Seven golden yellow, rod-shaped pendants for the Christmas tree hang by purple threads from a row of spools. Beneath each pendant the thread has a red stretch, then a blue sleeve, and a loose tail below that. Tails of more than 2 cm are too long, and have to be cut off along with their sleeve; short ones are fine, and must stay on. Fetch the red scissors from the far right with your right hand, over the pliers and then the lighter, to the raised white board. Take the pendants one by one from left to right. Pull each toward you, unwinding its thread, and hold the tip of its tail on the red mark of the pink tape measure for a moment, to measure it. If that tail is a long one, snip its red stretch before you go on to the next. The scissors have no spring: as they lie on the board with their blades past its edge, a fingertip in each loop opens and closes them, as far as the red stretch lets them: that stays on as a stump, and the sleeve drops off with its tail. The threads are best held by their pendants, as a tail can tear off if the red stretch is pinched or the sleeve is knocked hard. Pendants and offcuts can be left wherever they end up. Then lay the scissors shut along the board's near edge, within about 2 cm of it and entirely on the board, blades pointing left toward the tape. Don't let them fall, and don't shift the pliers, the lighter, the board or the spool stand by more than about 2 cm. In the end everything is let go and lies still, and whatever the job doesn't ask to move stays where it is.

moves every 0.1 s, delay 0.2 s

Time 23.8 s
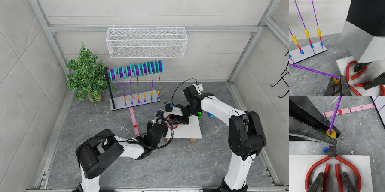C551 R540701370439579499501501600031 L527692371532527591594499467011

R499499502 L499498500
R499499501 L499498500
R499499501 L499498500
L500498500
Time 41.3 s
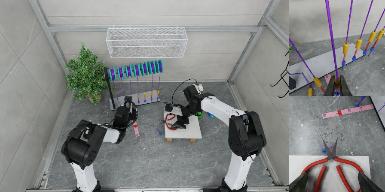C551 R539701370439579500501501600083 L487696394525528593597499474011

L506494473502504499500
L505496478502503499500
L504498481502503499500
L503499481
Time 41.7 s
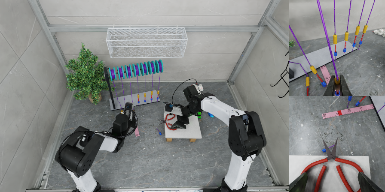C551 R539701370439579500501501600083 L489695385529527592595499470011

L503497484
L503495488
L502497492
L501500494
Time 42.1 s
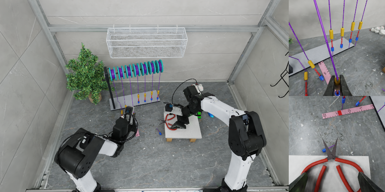C551 R539701370439579500501501600083 L490697380531527591595499468011

L501503495
L501506495500502500500
L501508496
L501508495
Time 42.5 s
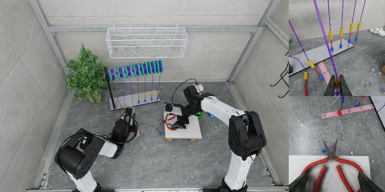C551 R539701370439579500501501600083 L490697379531525592595499468011

L501507496
L501506496
L501506496
L501506496
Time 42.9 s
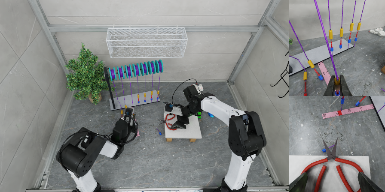C551 R539701370439579500501501600083 L490697379531524592595499468011

L501506496
L501505496
L501504497
L502503498
L502502498
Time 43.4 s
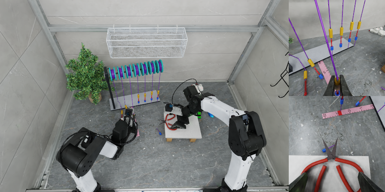C551 R539701370439579500501501600083 L490698378531525592595499468011

L501502499
L501502499
hold
hold
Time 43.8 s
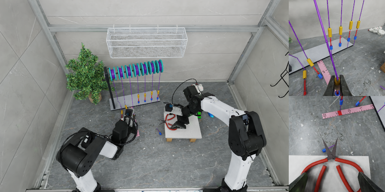C551 R539701370439579500501501600083 L490698378532525591594499467011

L503494499
L506486498
L519481494
L531475493
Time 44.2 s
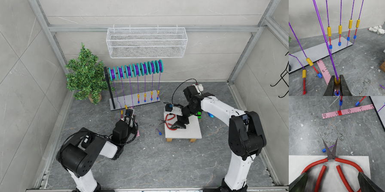C551 R539701370439579500501501600083 L491699377533526591594499466011

L529477496502497498500
L527481497502495497500
L526485497501493498500
L529485497501494497500
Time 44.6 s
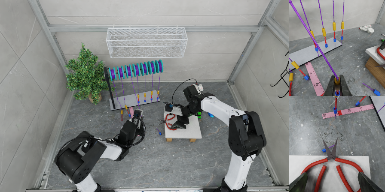C551 R539701370439579500501501600083 L502696373537528589592500461011

L533488497501494498500
L529494498500494499500
L523497499499494499500
L520496501500494499500
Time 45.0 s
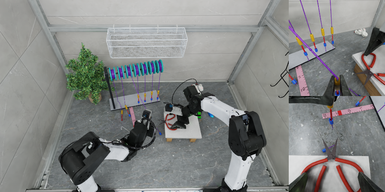C551 R539701370439579500501501600083 L513692370537526589593499462011

L517495504500494498500
L516494505500495498500
L513494505500496498500
L511494505501497498500
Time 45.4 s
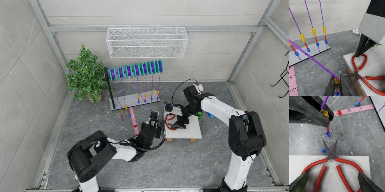C551 R539701370439579500501501600083 L520693369535527590593500464011

L510494505501497498500
L510494505501497498500
L511493504501497498500
L512492504501498498500
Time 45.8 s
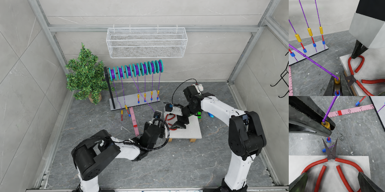C551 R539701370439579500501501600083 L524693370534527590594500465011

L510493504
R500500501500500500493 L506494504
R500500501500500500493 L503494504501498498500
R500500501500500500486 L503493504501498498500
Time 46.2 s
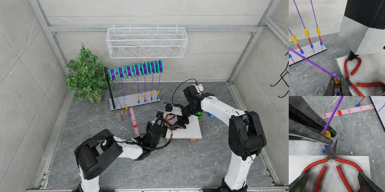C551 R539701370439579500501501600082 L527693370534527590594500465011

R500500501500500500489 L503493504501498497500
R500500501501500500482 L503493504501498497500
R500500501501500500487 L502493503501498498500
R500500500500500500481 L500495502
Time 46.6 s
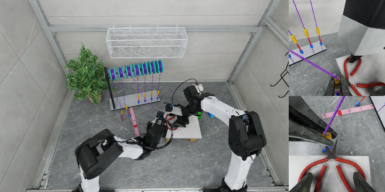C551 R539701370439579500501501600064 L527693370533527590594500465011

R500500500500500500487 L499496501
R500500500500500500480 L499498501
R500500500500500500486 L499498501
R500501500500500500480 L500498501
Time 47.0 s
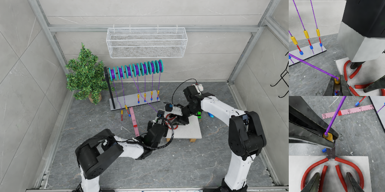C551 R539701370438579500501501600040 L528692371533527591594499466011

R500501500500500499485 L501498500
R500501500500500499487 L501498500
R500501499500500499487 L501498500
R500501500500500500487 L501498500
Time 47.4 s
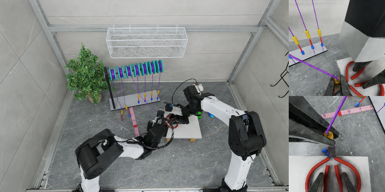C551 R539701370438579500501500600030 L527692371532527591595499467011

L501498500
L501498500
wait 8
R501501499499500499515
R501501499499500499515
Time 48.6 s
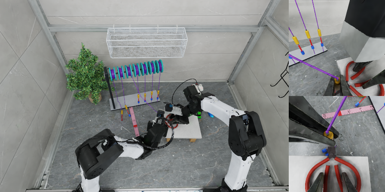C551 R539701370438579500500500600030 L527692371532527591595499467011

R500500499500500500528 L489499499
R499500499499500500517 L477501497
R499500499499500501523 L463504498
R499499499500500501515 L453504501501498500500
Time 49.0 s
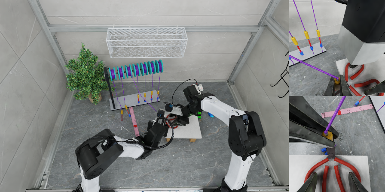C551 R540701370439579500501500600055 L527692371533527591594499466011

R499499499499500501508 L450503504502497499500
R500500498499500500511 L455508509502497500500
R500500498499500500511 L461513515502497500500
R500501498499500500506 L464517519503496500500
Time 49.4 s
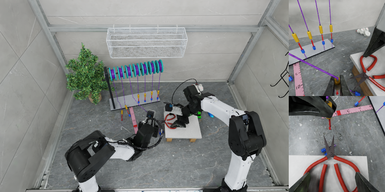C551 R539701371439579501501499600076 L514694371531528591595498468011

R501501498 L473517514502497501500
R501501498 L473524513501497502500
R500501498 L472524515501497502500
R501501498 L465527520501496502500
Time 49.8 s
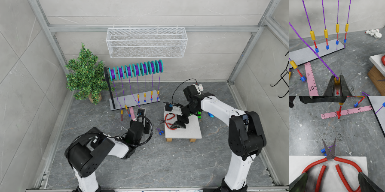C551 R539701371438579501500499600084 L504697377527526593596497473011

R500501498 L471524514500496502500
R501501498 L472523513500497502500
R500501498 L472522514501498501500
R500501498 L472522514
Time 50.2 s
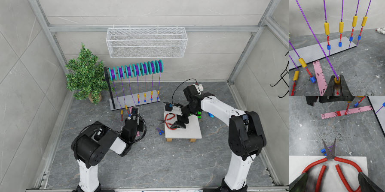C551 R539701371438579501500499600084 L495704384522526594597497477011

L471522515
L477517513
L485514508501500502518
L491513502500500502518
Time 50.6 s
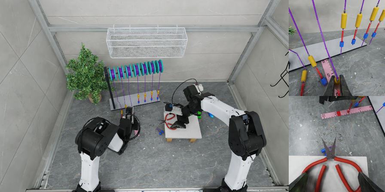C551 R539701370438579501501500600084 L487709389520525595598497480010

L497509498499501502512
L497506498
L497507498
L496507498
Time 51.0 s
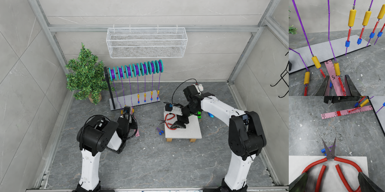C551 R539701370438579501501500600084 L485711391521525595598497479028

L500500500
L505493503
L512482511
L518471518
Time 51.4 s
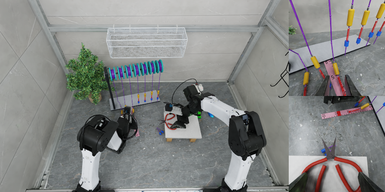C551 R539701370438579501501500600084 L485711391521525594598497479028

L518468517
L515471519
L510480519497497502500
L506487516496497502500
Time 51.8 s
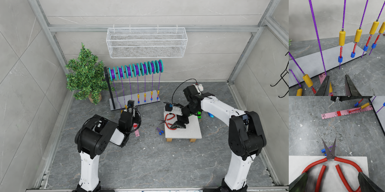C551 R539701370438579501501500600084 L490704396523523595597497477028

L504488514497498502500
L503490512497498502500
L502488513497498501500
L502489511
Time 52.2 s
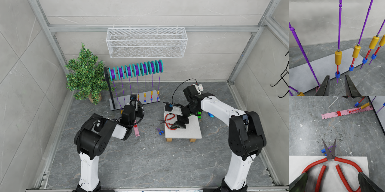C551 R539701370438579500501500600084 L493698403522524595598498478028

L501492508498498501500
L500495506
L499495506
L499495507
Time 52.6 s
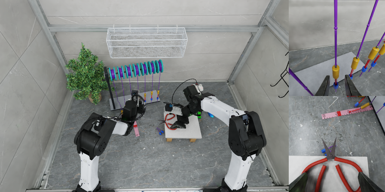C551 R539701370438579500501500600084 L495695407522524595598498478028

L499495508
L498497507
L497500504497499501500
L496504502497499502500
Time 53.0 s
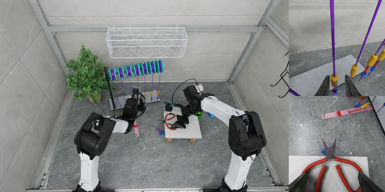C551 R539701370438579500501500600084 L496693409522523595598498478028

L496504501497498502500
L496503501
L497502501
L497501501
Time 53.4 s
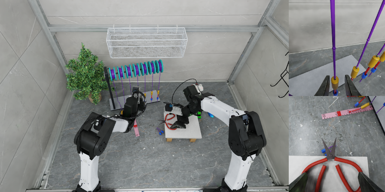C551 R539701370438579500501500600084 L496692410522524595598498478028

L497500501
L497499501
L498498501
L499497501
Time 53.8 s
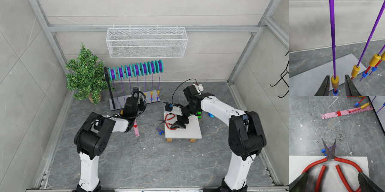C551 R539701370438579500501500600084 L496693410521526594598498478028

L499497501
hold
hold
hold
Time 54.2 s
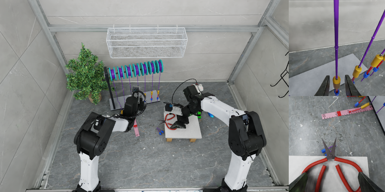C551 R539701370438579500501500600084 L495693410520527594598499479028

L500499500501501499486
L500499500501501499486
L500499500501501499491
L502498499
L502499499
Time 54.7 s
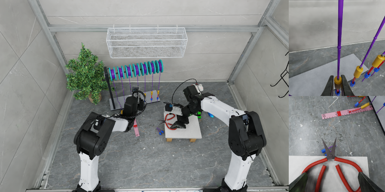C551 R539701370438579500501500600084 L495693410520527594598499480015

L502499499
L502500499500501500494
L502501498499501500494
L501502498
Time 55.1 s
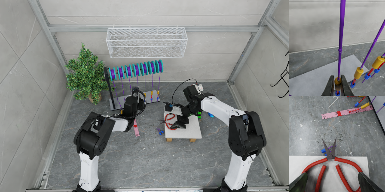C551 R539701370438579500501500600084 L495692411520525595598499480012

L501502498
L501502498
L499503488
L497503478499502500500
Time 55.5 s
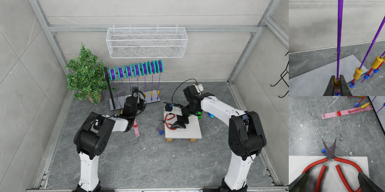C551 R539701370438579500501500600084 L495692411520525595598498479011

L496504465500504500500
L495500460501505500500
L498496459502506499500
L500495458503506499500
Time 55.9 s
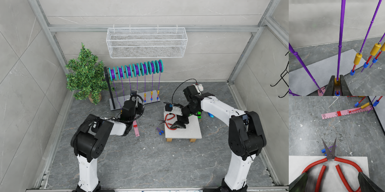C551 R539701370438579500501500600084 L493695405521528594598499479011

L501495459503506499500
L501497462502506499500
L501497471502505500500
L502499477502504500500
